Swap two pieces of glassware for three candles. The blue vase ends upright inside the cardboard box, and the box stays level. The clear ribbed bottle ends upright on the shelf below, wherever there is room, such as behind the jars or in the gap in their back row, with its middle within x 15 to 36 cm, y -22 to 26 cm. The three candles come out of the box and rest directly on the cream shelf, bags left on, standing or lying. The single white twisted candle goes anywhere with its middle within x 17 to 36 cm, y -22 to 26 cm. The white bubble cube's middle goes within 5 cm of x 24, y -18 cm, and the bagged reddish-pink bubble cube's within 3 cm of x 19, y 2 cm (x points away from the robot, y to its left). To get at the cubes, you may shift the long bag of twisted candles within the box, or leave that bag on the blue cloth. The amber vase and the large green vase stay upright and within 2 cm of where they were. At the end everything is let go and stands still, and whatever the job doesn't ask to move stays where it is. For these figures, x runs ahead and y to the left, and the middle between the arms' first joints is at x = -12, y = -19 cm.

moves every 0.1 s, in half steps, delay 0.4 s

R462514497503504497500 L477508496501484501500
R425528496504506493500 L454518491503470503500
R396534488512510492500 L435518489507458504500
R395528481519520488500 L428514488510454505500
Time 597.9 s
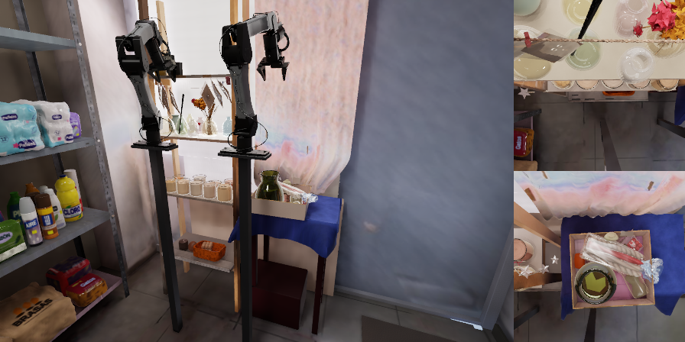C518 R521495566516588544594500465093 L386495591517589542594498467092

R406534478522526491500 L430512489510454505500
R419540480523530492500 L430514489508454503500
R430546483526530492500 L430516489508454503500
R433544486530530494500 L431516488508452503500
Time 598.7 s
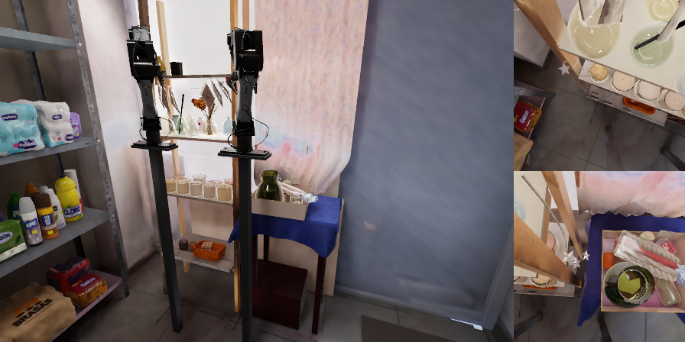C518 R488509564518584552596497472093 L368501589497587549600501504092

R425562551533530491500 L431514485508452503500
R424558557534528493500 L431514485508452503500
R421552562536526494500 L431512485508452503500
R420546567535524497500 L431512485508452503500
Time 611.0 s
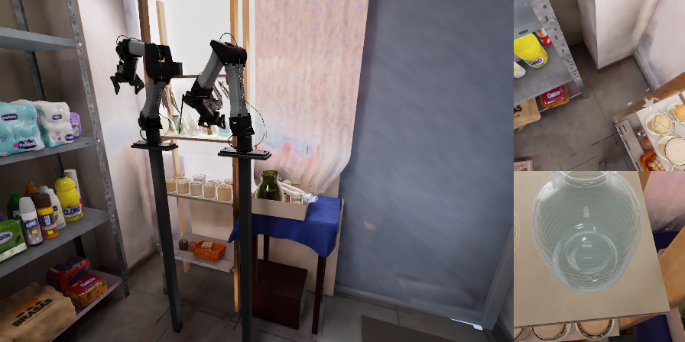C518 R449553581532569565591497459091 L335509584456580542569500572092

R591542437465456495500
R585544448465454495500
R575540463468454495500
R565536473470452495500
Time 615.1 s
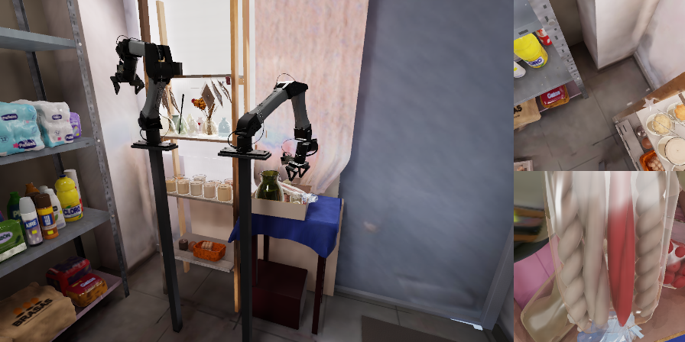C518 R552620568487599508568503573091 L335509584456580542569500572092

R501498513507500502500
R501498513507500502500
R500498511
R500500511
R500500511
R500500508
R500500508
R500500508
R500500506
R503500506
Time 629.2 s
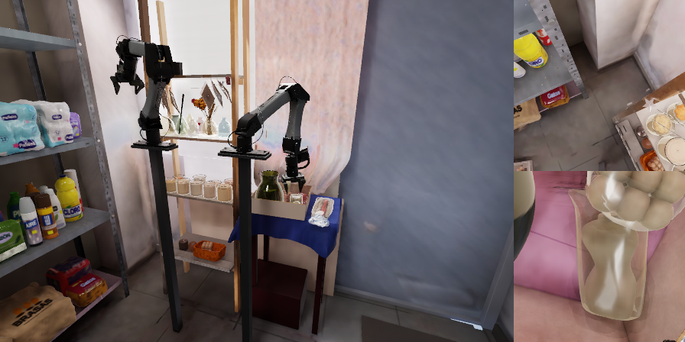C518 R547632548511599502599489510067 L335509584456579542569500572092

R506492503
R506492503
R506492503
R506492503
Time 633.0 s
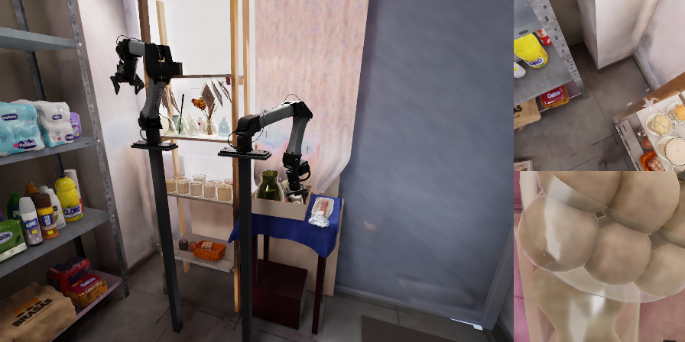C518 R554650550521598505597479511067 L335509584456579542569500572092

R499528487
R497526491499502501500
R497524491499502501495
R499522490499502501495
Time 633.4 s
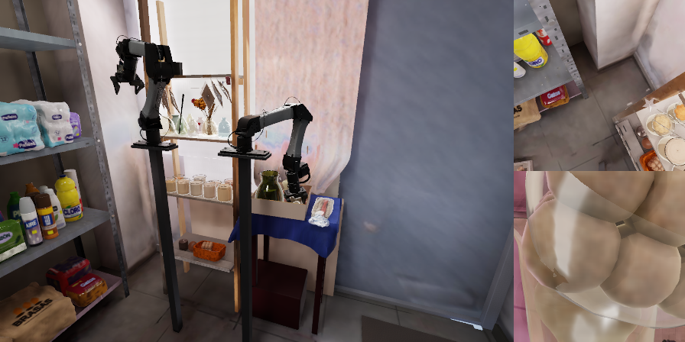C518 R553653550520598505597479512066 L335509584456579542569500572092

R498520489497502503490
R493520487497502503490
R493520487497502503490
R492522486497504503490
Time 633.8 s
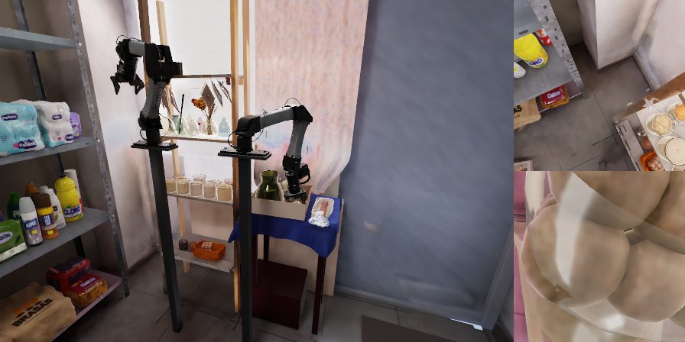C518 R553654550520598505597479512063 L335509584456579542569500572092

R492522486497504503490
R492522486497502503495
R492520486497502503495
R491522484497502503495
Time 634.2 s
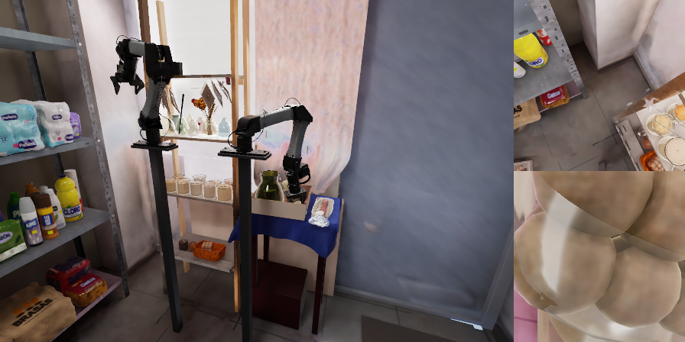C518 R554654550521598505597479512051 L335509584456579542569500572092

R491522484497502503505
R491522484
R491522484
R491522484
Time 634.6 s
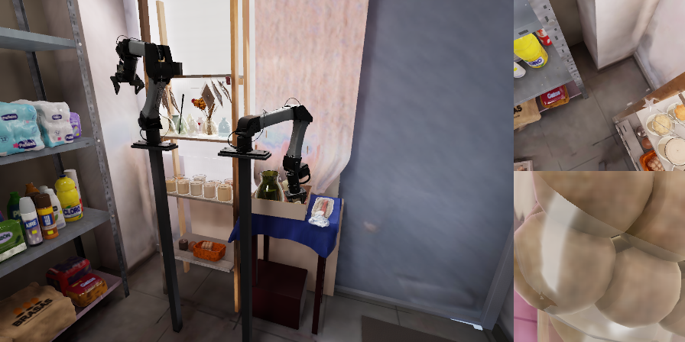C518 R554654550521598505597479512050 L335509584456579542569500572092

R491522484
R492520486
R492520486
R492520486
R491520484
R492520486
R492520486
R492520486
R503492492499504501500
R516466496500506500500
R506440495
R500414497
R494386505504504496500
R484372504504504496500
R488364505511504500505
R500362511521502505505
R507366537537500507500
R500500500500500500505
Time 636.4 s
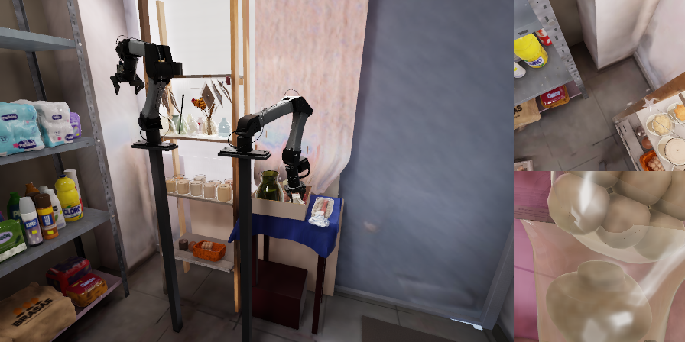C518 R551642547520598504597480511047 L335509584456579542569500572092

R500500500500500500500
R484514482493500504505
R492484494
R503482506503500500505
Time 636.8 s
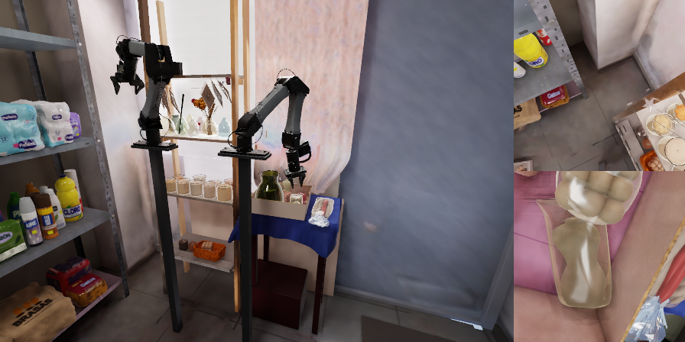C518 R551624548519598509598480508041 L335509584456579542569500572092

R504482507
R504482507503500500505
R504482507
R505482509503500497505
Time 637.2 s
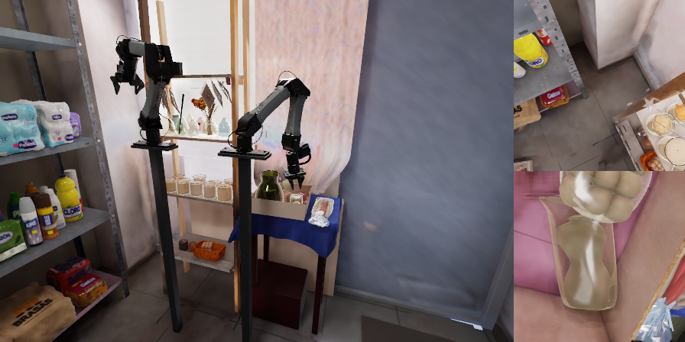C518 R551626547519598508598481509034 L335509584456579542569500572092

R505482509
R505482509503500497505
R505482509
R505482509503500497505
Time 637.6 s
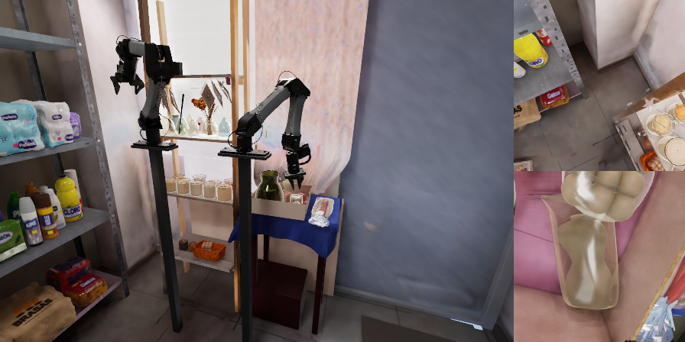C518 R550626547518598508598481509028 L335509584456579542569500572092

R505482509
R505482509503500497505
R507482507
R507482507503500497505
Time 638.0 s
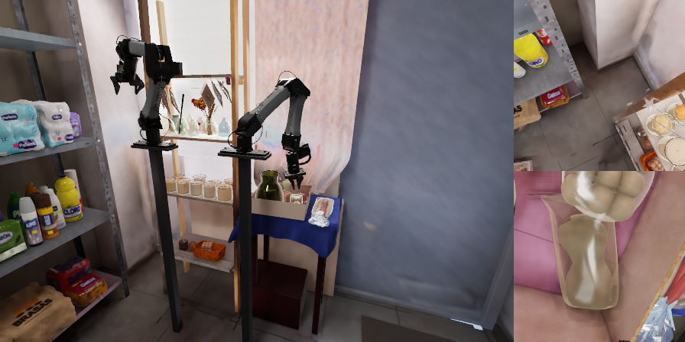C518 R550626547518598508598481509022 L335509584456579542569500572092

R505484506
R501486504503500500505
R501486504
R501488504503500500505
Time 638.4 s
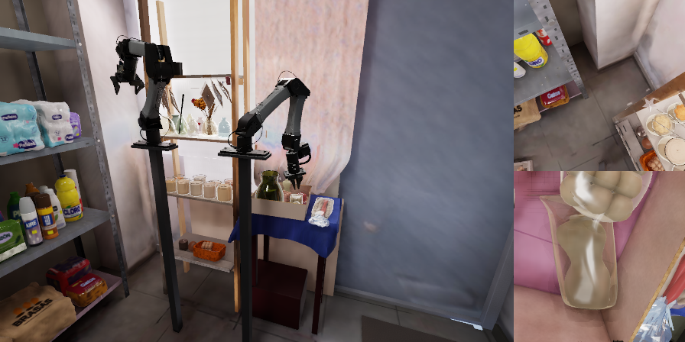C518 R551626547519598508598481509016 L335509584456579542569500572092

R500488506
R498488504501500499505
R500488503
R500488503501500499505
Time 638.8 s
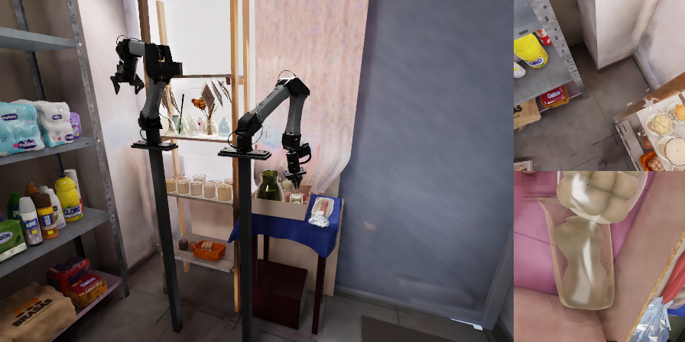C518 R551625547519598509598480509010 L335509584456579542569500572092

R503488506
R503488506503500500505
R504488504
R504488507503500500505
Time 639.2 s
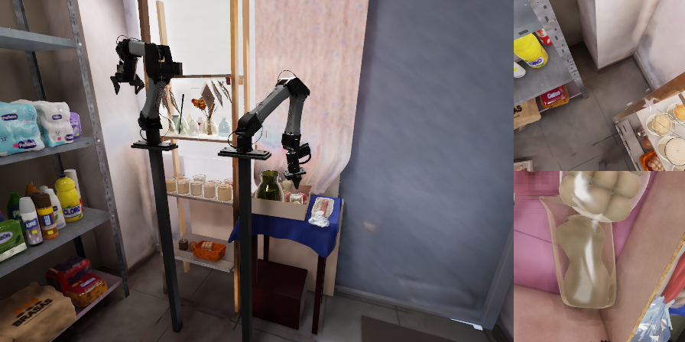C518 R551625547519598509598481509005 L335509584456579542569500572092

R504488507
R502518511501496499540
R502546514500494497540
R500550511500494500540
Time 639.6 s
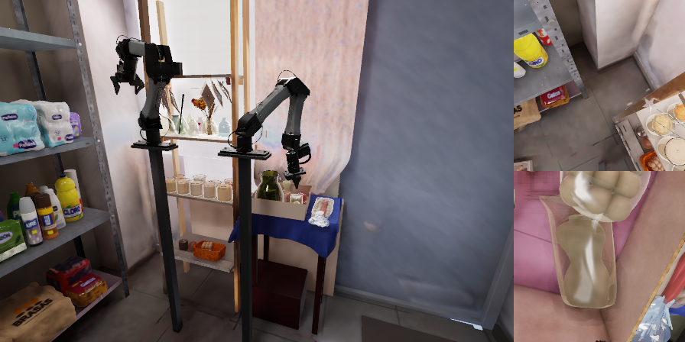C518 R550625547519598508598481509000 L335509584456579542569500572092

R486568502496494504524
R487574507497492503513
R493586510497492500500
R490586507497492500500
R490562504497494500500
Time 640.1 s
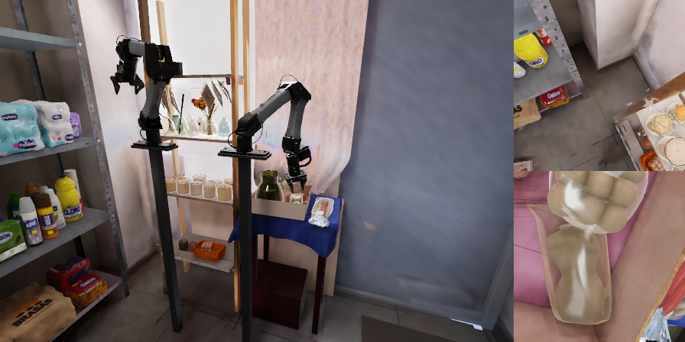C518 R552630548520597510597479509055 L335509584456579542569500572092

R491552503
R497548506
R496540504
R490538501
